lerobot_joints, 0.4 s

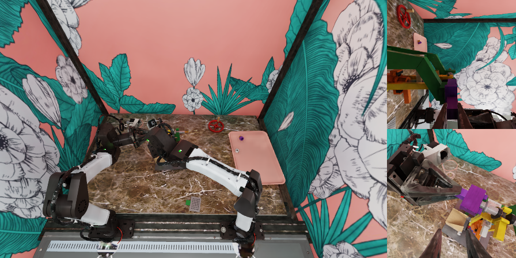R joints 61 102 103 -39 22 16, 301 99 295, 68 46 -58, 56 -83 0, 30. L joints -1 87 49 37 70 -89, 364 139 270, 32 -95 -1, 1 0 100, 14. Camera -122 -60 910, 63 -1 -78, 1 -100 2
{"right_j1.pos": 60.7, "right_j2.pos": 102.1, "right_j3.pos": 102.7, "right_j4.pos": -39.0, "right_j5.pos": 21.5, "right_j6.pos": 16.0, "right_grip.pos": 32, "left_j1.pos": -1.3, "left_j2.pos": 86.6, "left_j3.pos": 48.5, "left_j4.pos": 36.8, "left_j5.pos": 70.1, "left_j6.pos": -88.9, "left_grip.pos": 15}

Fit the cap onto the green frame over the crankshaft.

{"right_j1.pos": 60.7, "right_j2.pos": 102.1, "right_j3.pos": 102.7, "right_j4.pos": -39.0, "right_j5.pos": 21.5, "right_j6.pos": 16.0, "right_grip.pos": 33, "left_j1.pos": -3.2, "left_j2.pos": 87.2, "left_j3.pos": 48.7, "left_j4.pos": 37.8, "left_j5.pos": 68.3, "left_j6.pos": -89.3, "left_grip.pos": 0}
